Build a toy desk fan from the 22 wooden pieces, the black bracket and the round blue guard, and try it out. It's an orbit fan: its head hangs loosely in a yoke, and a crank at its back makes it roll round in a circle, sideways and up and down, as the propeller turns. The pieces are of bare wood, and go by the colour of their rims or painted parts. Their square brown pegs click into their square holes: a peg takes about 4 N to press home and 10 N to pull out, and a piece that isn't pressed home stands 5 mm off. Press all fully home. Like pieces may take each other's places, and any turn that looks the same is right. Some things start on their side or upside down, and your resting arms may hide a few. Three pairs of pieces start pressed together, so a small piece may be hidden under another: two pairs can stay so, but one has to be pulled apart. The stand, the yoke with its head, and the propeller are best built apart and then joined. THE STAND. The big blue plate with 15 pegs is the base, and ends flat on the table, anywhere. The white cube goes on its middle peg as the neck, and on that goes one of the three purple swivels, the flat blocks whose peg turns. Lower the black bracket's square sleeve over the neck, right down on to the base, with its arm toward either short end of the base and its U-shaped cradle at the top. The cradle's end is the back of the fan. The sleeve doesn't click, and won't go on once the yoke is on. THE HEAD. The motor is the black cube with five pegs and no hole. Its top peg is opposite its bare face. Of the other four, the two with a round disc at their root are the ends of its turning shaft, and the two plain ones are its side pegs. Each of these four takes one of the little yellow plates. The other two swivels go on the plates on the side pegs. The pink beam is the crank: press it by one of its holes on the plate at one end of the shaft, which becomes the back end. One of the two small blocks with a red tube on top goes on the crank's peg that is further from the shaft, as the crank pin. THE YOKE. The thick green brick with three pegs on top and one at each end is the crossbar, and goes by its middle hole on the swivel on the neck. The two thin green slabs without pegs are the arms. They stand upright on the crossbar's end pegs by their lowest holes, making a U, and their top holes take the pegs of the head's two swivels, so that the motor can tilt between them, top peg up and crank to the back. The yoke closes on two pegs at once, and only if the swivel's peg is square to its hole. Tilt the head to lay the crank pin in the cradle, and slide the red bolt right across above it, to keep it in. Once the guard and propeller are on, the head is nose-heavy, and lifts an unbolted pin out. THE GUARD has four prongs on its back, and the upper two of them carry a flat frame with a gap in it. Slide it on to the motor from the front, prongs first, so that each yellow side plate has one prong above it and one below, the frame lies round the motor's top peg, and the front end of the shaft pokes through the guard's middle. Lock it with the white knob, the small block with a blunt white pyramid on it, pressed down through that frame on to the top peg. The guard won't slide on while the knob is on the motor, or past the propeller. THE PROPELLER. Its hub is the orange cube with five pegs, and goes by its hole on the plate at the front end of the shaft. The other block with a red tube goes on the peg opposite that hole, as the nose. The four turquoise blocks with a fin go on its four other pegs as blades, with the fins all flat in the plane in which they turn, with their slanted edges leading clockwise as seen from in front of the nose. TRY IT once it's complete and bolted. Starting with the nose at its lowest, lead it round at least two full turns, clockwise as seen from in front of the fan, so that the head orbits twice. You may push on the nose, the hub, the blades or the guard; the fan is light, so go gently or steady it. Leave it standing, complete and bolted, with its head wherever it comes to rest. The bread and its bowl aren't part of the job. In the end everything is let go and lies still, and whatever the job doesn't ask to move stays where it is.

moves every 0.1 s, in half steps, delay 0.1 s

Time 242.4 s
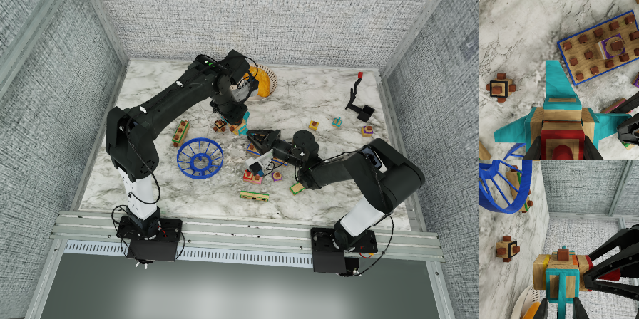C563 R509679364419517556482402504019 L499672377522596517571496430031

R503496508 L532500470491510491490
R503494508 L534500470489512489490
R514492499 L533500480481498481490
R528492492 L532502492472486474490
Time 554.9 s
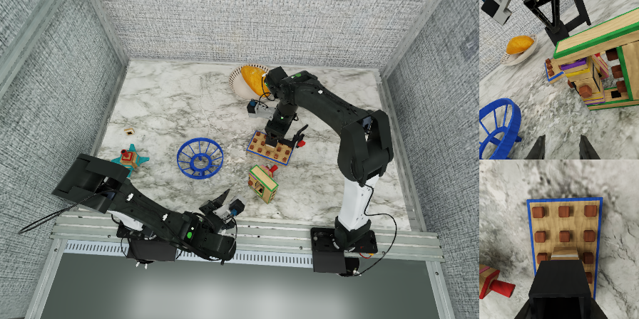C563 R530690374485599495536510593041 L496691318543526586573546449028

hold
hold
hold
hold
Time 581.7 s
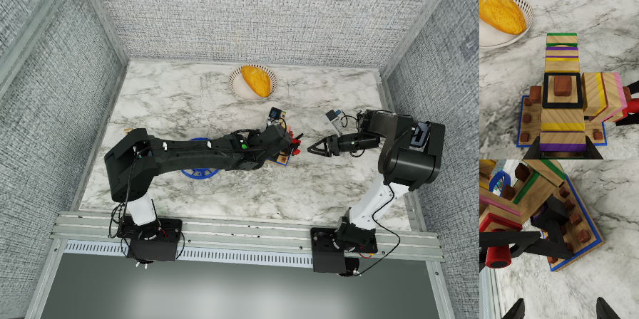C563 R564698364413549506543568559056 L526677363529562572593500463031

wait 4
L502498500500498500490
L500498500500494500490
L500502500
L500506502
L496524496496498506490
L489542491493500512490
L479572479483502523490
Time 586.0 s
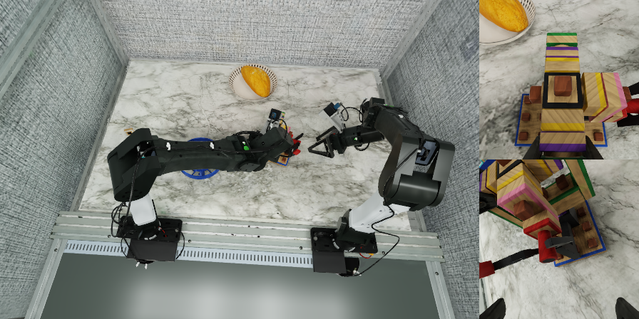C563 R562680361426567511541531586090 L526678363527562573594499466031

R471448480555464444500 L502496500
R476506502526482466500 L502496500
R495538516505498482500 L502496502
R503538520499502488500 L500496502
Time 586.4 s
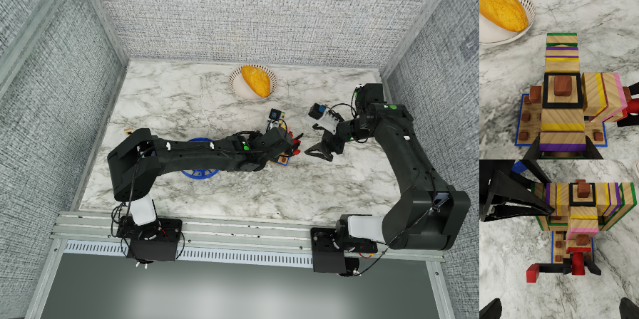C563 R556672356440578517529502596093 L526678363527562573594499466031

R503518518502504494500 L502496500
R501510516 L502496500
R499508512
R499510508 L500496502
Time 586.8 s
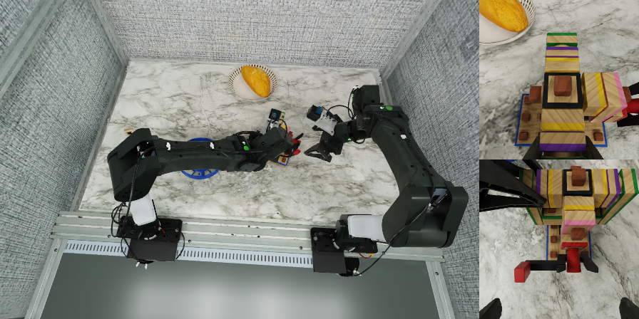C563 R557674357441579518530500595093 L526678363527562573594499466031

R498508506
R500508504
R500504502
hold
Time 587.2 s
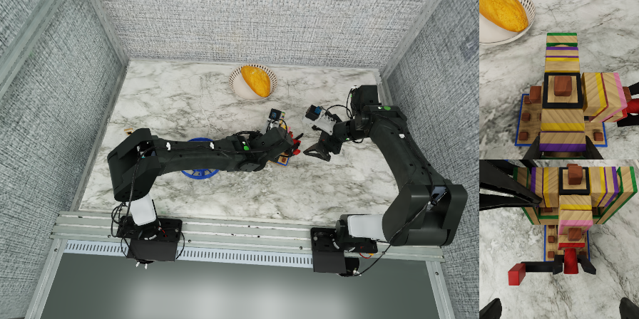C563 R556675358442579518531500595093 L526678363527562573594499466031

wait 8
R494504500
R490510501
R482518505500500502500
R482520507
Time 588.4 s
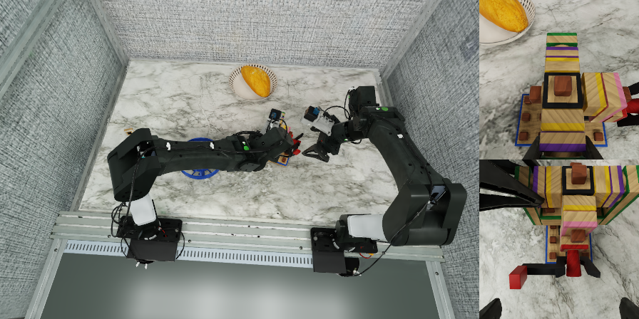C563 R555676358442579517530501595093 L526678363527562573594500465031

R483518511502502504500
R489510513
R491508515
R491508513
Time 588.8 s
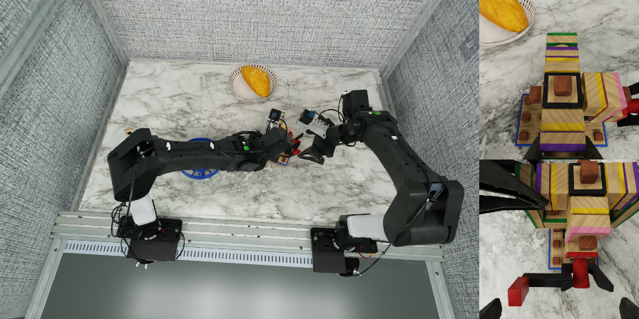C563 R552679358441579517530502595093 L526678363527562573594500465031

R489510511
R491510509502502502500
R493508510
R495506510
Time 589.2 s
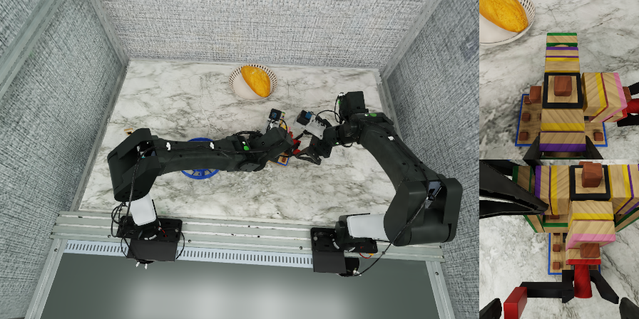C563 R551681358440578517530502595093 L526678363527562573594500465031

R497502510
R499500508
R501500508
R500500506
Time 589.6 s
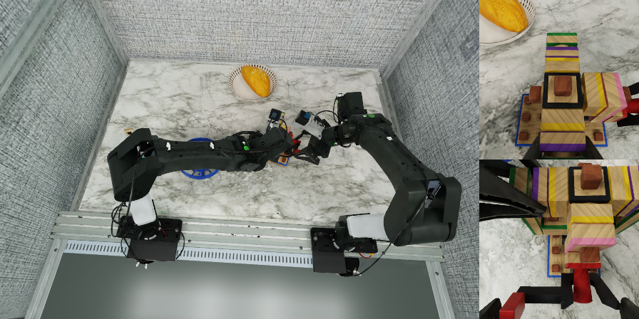C563 R550681359440578518530502595093 L526678363527562573594500465031

R500500506
R500500504
hold
hold
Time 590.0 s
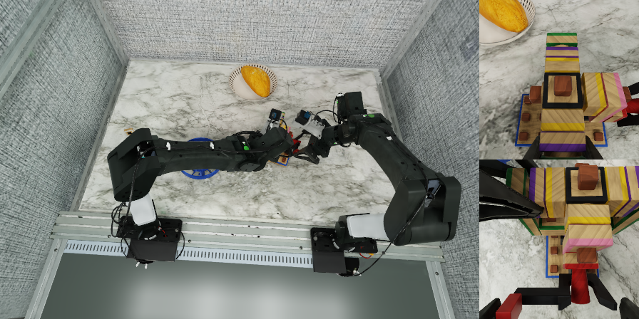C563 R550681359440578518531501595093 L526678363527562573594500465031

hold
hold
R502500502500500502491
R504500504500500502491
R504500506500500502489
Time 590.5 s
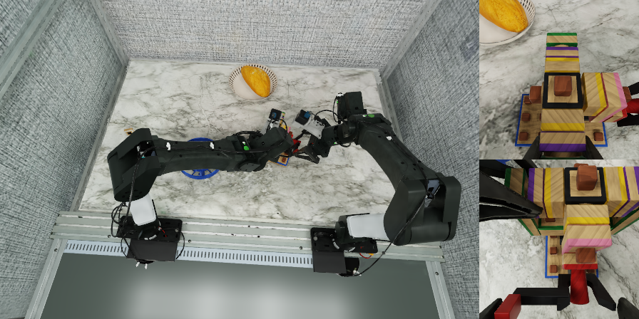C563 R550682359440578518531501595087 L526678363527562573594500465031

R503498508500500502493
R505496508502500502491
R505496510502500502494
R505494510500500502491
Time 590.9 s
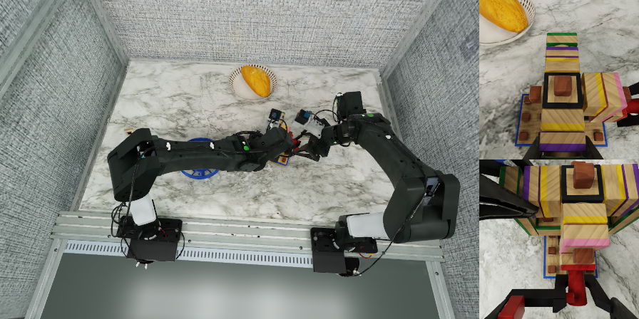C563 R550682360440578519531501595074 L526678363527562573594500465031

R505494510500498502493
R505494510500498502490
R505494510500498502493
R505492510502498502491
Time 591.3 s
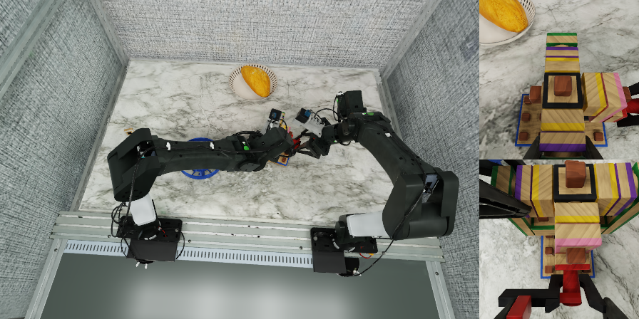C563 R551682362440578519531502595063 L526678363527562573594500465031

R505492508502498502493
R502492506502498500491
R502492504500498500494
R502492502
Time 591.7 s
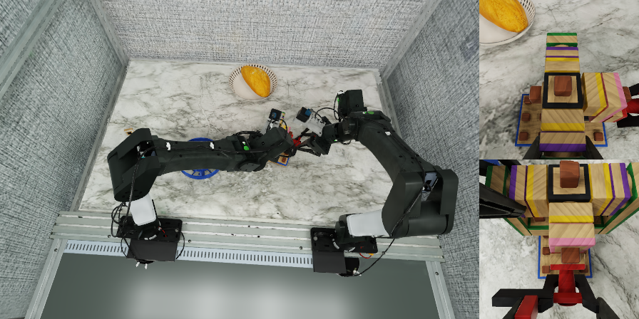C563 R551682362440578519531501595055 L526678363527562573594500465031

R502492502
R502492502
R502494502502498502506
R502494500
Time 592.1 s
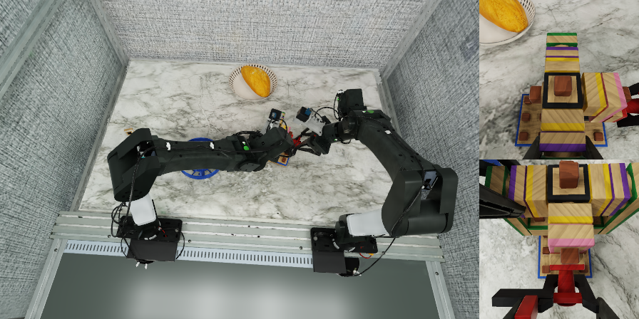C563 R551682363440578518531502595055 L526678363527562573594500465031

R500494500
R498494500
R498494500
R498494500
R498494500
R498494500
R498494500
R498496500
R498496500
R498496500
R498496500
R498496500
hold
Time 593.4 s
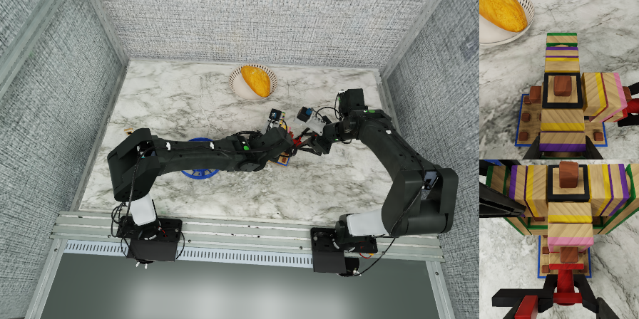C563 R552682362440578518531501595055 L526678363528563573594499465031

hold
hold
R498498502500500500516 L500500500500500500522
R498498502500500500516 L500500500500500500522
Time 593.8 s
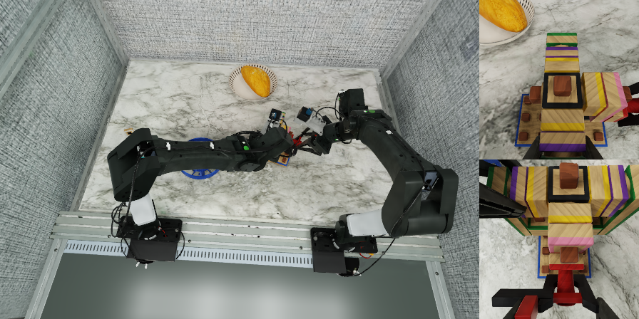C563 R551682362439577518530501595060 L526678363528563573594499465032

R500500502500500500510 L500500500500500500519
R502504502 L496500500
R504504502 L494502500
R504506502 L494502500
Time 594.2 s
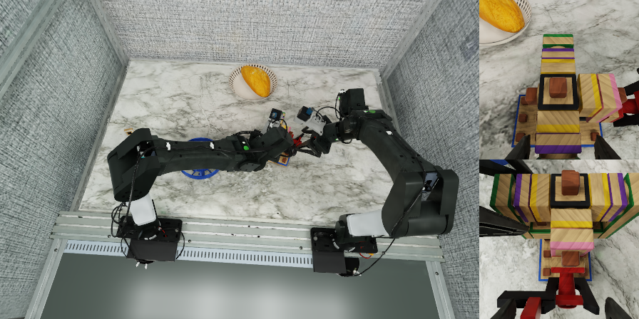C563 R551681362438576519530501595070 L527678363529562573593498464052

R512494497 L491494491
R520484495 L487486481
R548460493 L472470462
R569442490 L457458447
R598450524496496496500 L402478466491486521500
R610472553492492497500 L351502495482474539500
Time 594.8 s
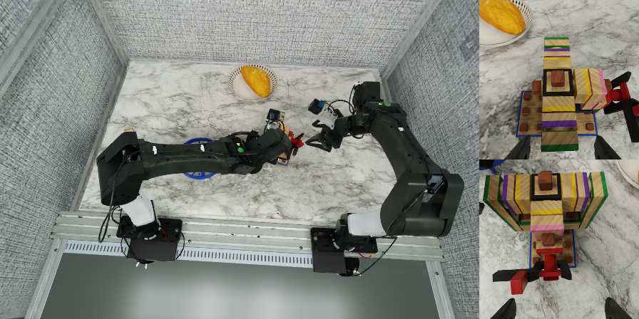C563 R560673365440577524534497594070 L524671357531562572593496463052

R611514581486490499500 L315536524469464552500
R606540589484488503500 L298554537462460557500
R577540571488488505500 L300556535453464551500
R554530557492488506500 L309552526449468543500
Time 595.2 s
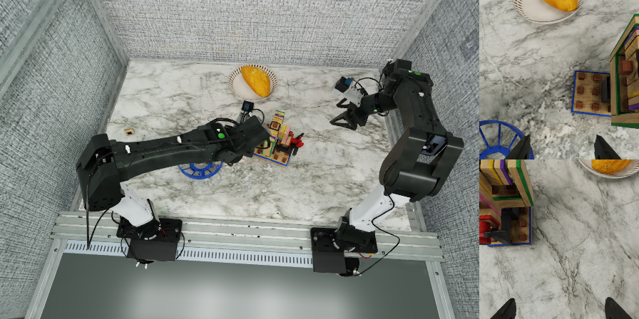C563 R581672383443578523535498594070 L499672363506574567597510480052

R519516519492490506500 L319548524444472532500
R500510498492492506500 L327548521442476526500
R491510485490494507500 L333548523439478516500
R491512485490496507500 L341546522440482508500
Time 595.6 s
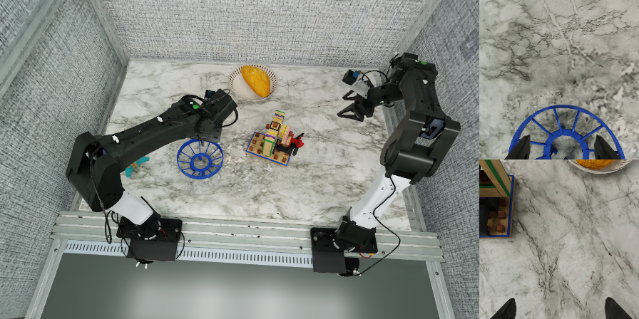C563 R587674390442578522531497595070 L465680373480588543598522500052

R493512486490498505500 L349550526440482500500
R495512488490498505500 L355556527439484494500
R495512490492498505500 L360556529441484486500
R498510494494500504500 L360554529444484477500
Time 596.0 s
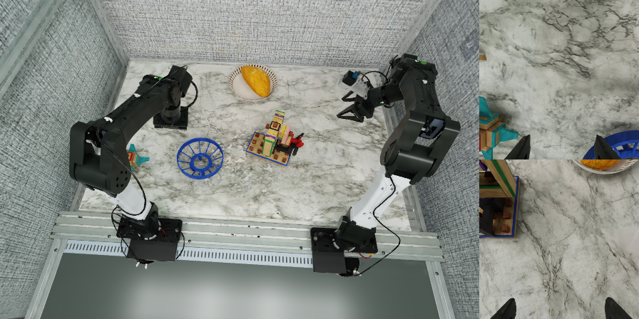C563 R586674389440578520530499595070 L438686383477596516597521514052

R498506496 L364552529450484471500
R500504498 L364550529454482465500
L373550526458484465500
R500504498 L379550524462486462500
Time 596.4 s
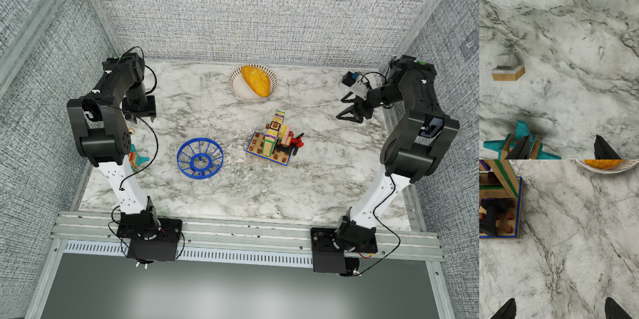C563 R586675389439577519530500595070 L413693392487599498596513525052

R500504498 L408544510470494470500
R500504498 L436538498477502477500
L481524479479508483500
L505516478483508487500
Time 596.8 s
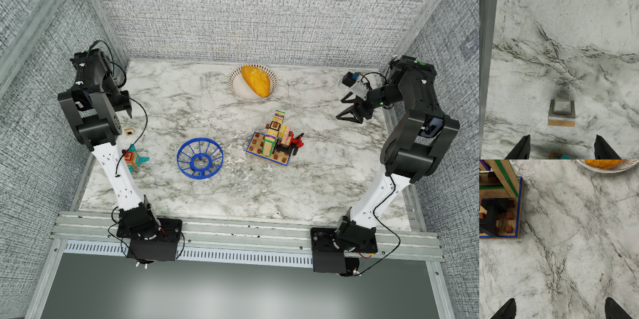C563 R586675388439577519530501595070 L392698399497599490595506532052

L517514477483506489500
L517516479485504491500
L515516481485502491500
L515516483487502491500
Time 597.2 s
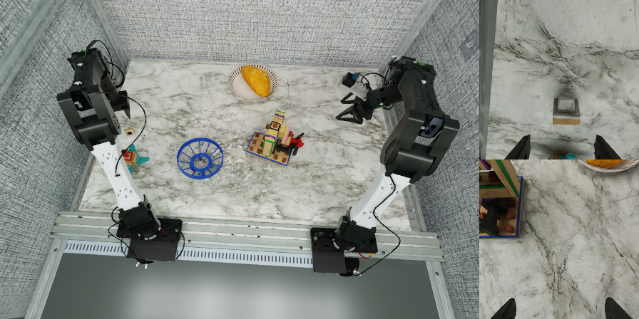C563 R586675388439577518530501595070 L393698398499599488595505530052

L513516485488502493500
L509512489492502495500
L506504494
hold
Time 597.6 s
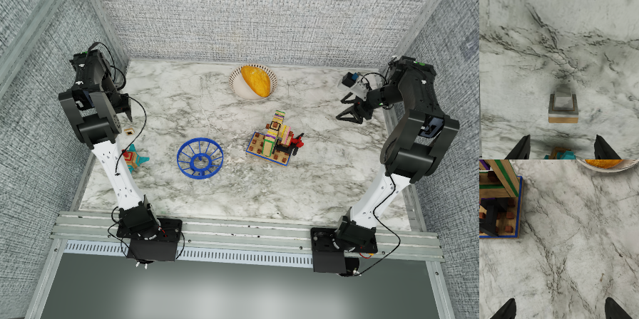C563 R586675388439577519531501595070 L394700396502598483596503529052

hold
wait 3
L500510500498500500500
L500522498494500498500
L502538496488500497500
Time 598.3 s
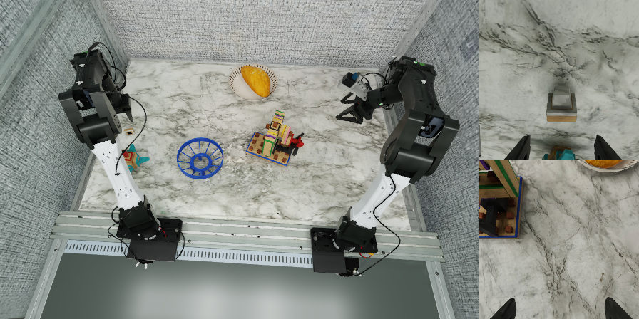C563 R586675388439577519531501595070 L394701396502598482596503529052

L502548494484502497500
L503548490484502497500
L503536490488502497500
L499524490490502499500
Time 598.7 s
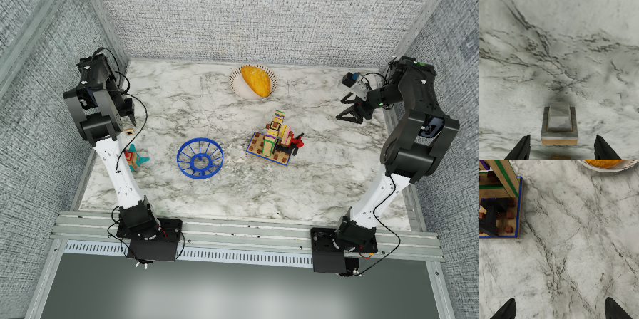C563 R586675388439577519531501595070 L395708396504597476596503528052

L497520492490502499500
L497522492490500499500
L499522490490500499500
L499518488492500501500
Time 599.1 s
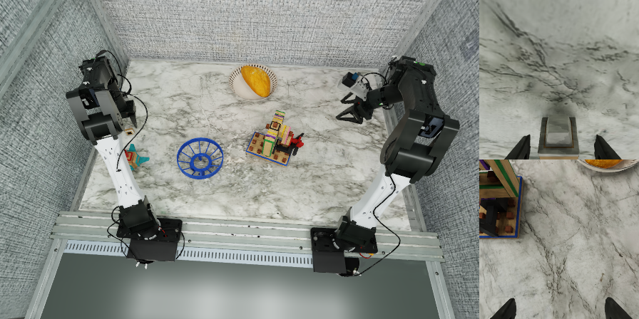C563 R586675388439577519531501595070 L395711396506596473596502527052

L499516488492500501500
L499516490492502501500
L499516490492500501500
L499512490492500501500
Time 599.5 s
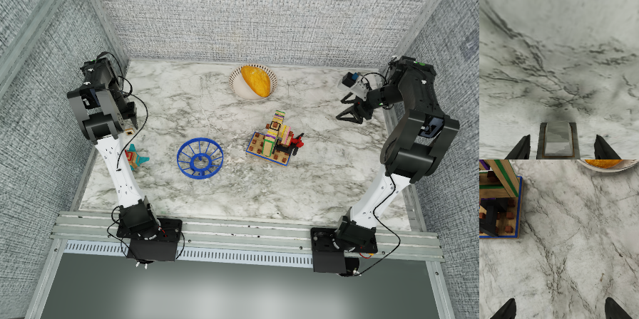C563 R586675388439577519531501595070 L395712395506596471596502527052

L497506492
L497502492
L497504492496500500460
L497506490496500500460
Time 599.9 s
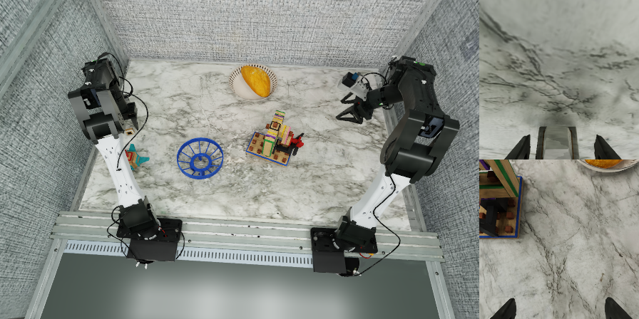C563 R586675388439577519531501595070 L396713395506595470596502527032

L497506492496500500469
L499504492496500500471
L500504494496500500471
L500504494498500500471
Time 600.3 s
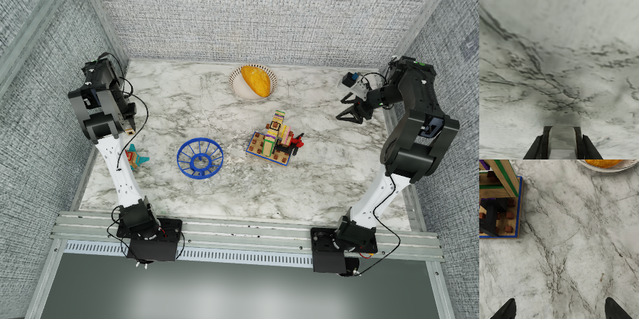C563 R586675388439577519531501595070 L395713395506595470596502527030

L500504496
L502504496
L502504496
L502504496
L502504496
L502504498
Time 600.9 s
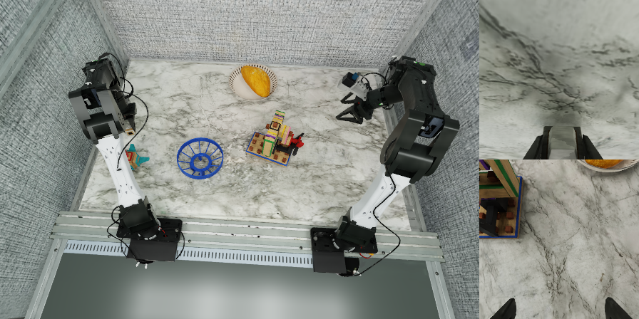C563 R586675388439577519531501595070 L396713395505595469596503526030

L502504498
L502504498
L502504498
L502504498
L502504498
L502504498
L502504498
L502490498
L502476498
L499446518508502503490
L495416540516504507490
L511378575537516522490
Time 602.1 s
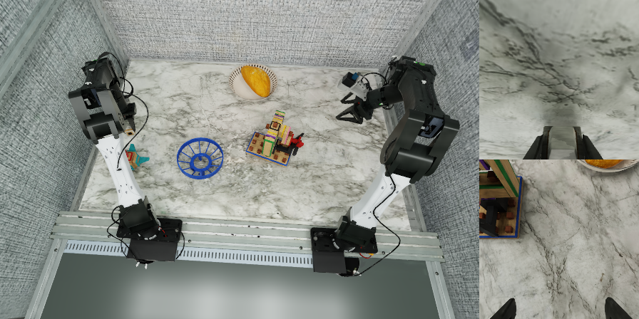C563 R586675388439577519531501595070 L395709396505595470596504526031

L534358590550526533490
L579348573555538541490
L605330571567546546490
L619332551571546546490
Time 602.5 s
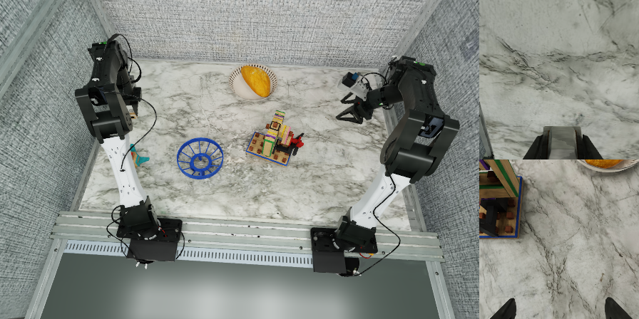C563 R586675388439577519531501595070 L405696404488598485598513512031

L621344544575544543490
L626368532574540535490
L632382524576540529490
L637390515577536521490
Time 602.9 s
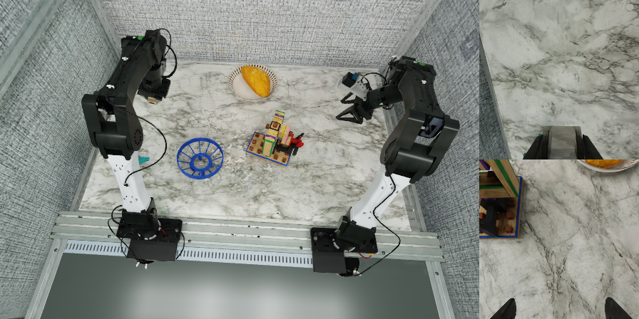C563 R586675388439577519531501595070 L434676402469593521593534485031

L643388511581534513490
L651390506584532501490
L656394502582530491490
L660398496577526481490
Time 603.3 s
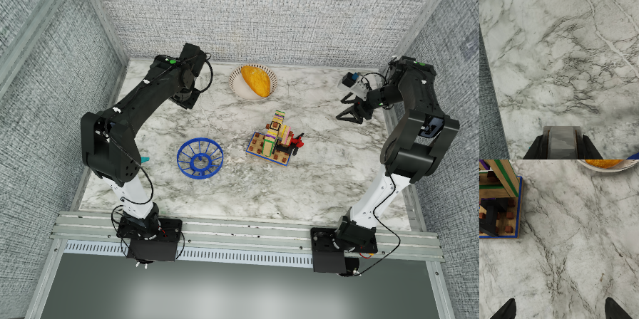C563 R586675388439577519531501595070 L456669395471583548585545474031

L664398494574524471490
L666400487568522464490
L667400481561522456490
L669400475555520448490
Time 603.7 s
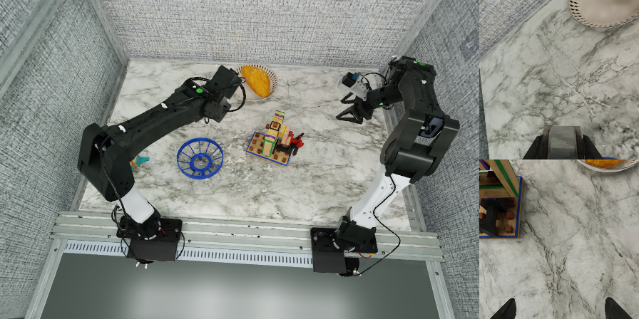C563 R586675388439577519531501595070 L486664387491568573581548466031

L670402469549520445490
L672408463540520443490
L674420461534520442490
L676432457526520442490
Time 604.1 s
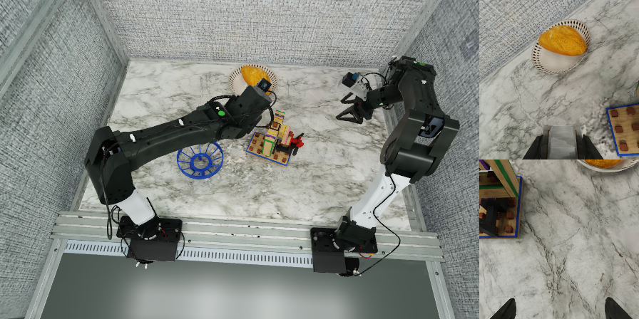C563 R586675388439577519531501595070 L512660376514557581582540458031

L679428453522520440490
L681424446518518437490
L681426442516518435490
L674444437510518435490
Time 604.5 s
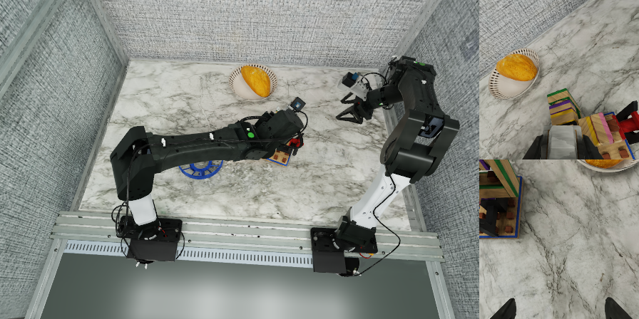C563 R586675388439577519531501595070 L539662364534551579580529447031

L670460433506518437490
L660482432502518440490
L656496430500520440490
L624524438498518442490
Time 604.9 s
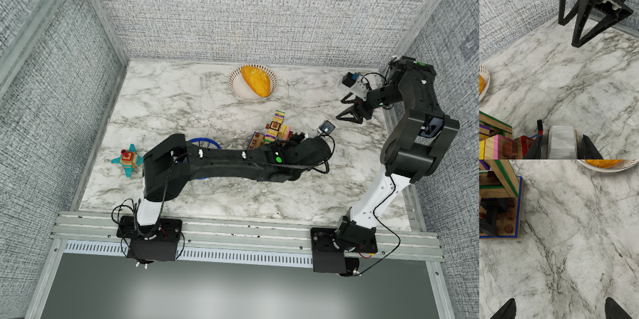C563 R586675388439577519531501595070 L561673351548546574576519438031

L599546448496514444490
L562532470499508450490
L541518485499504458490
L532490500501502460490
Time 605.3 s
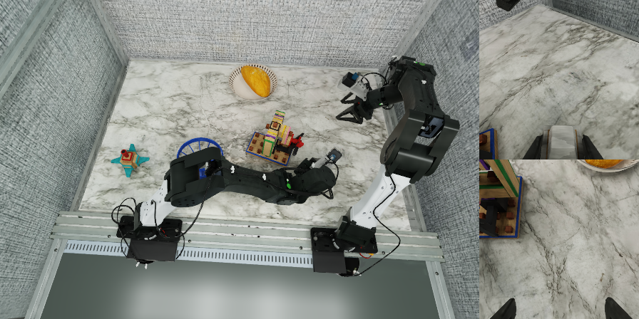C563 R586675388439577519531501595070 L568692343556545570574512433031

L532474504501502460490
L530476504502502464490
L528488502500502468490
L524498504500502472490
